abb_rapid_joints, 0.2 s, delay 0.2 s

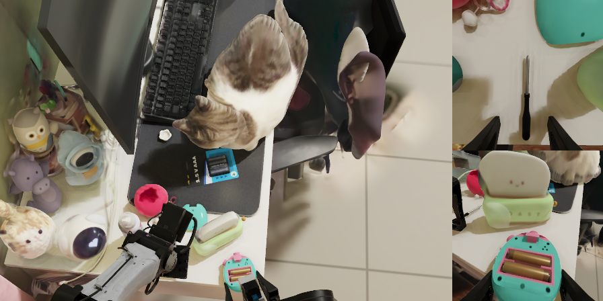R joints 92 110 6 49 69 53, 152 -39 13, 93 23 -30, 25 -97 1, 69. L joints -31 83 36 -33 -4 -19, 212 117 14, 18 -3 -98, -21 -98 0, 53. Camera -115 27 1219, 43 -5 -90, -11 -99 0
T_ROB_R: MoveAbsJ [92.0,110.3,6.2,48.7,68.9,52.6], vmax, fine, tool0;
T_ROB_R: g_MoveTo 68.6;
T_ROB_L: MoveAbsJ [-30.6,82.7,35.9,-33.5,-3.6,-18.8], vmax, fine, tool0;
T_ROB_L: g_MoveTo 53.1;

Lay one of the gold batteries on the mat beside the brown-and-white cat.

T_ROB_R: MoveAbsJ [91.9,103.3,12.6,21.4,70.4,67.1], vmax, fine, tool0;
T_ROB_R: g_MoveTo 62.9;
T_ROB_L: MoveAbsJ [-31.6,78.7,41.6,-44.0,-2.5,-19.2], vmax, fine, tool0;
T_ROB_L: g_MoveTo 54.5;
